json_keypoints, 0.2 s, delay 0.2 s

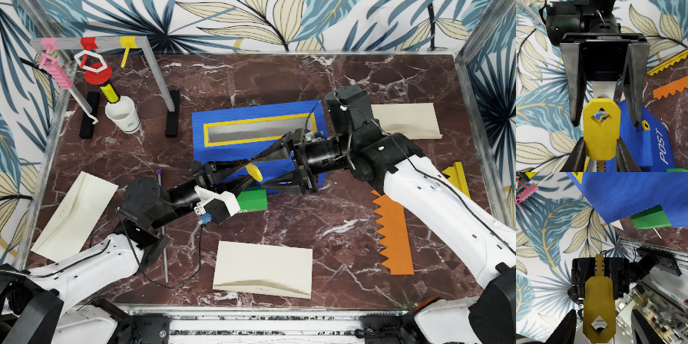R 268 4 255, -9 93 -35, -62 -33 -71, 53. L 276 35 238, 42 -91 6, -62 -33 -71, 29. Camera 3 1 867, 40 2 -92, 0 -100 -2
{"right": {"points": [279.8, -108.3, 297.3, 291.0, 15.5, 281.2, 246.0, -8.5, 229.3]}, "left": {"points": [226.1, 144.3, 231.6, 260.9, 27.4, 221.0, 291.2, 43.5, 255.9]}}

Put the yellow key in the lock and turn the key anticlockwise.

{"right": {"points": [280.6, -105.7, 298.9, 293.0, 18.1, 283.2, 248.0, -5.2, 231.5]}, "left": {"points": [226.4, 144.6, 231.5, 270.1, 32.4, 231.3, 282.5, 39.0, 245.6]}}
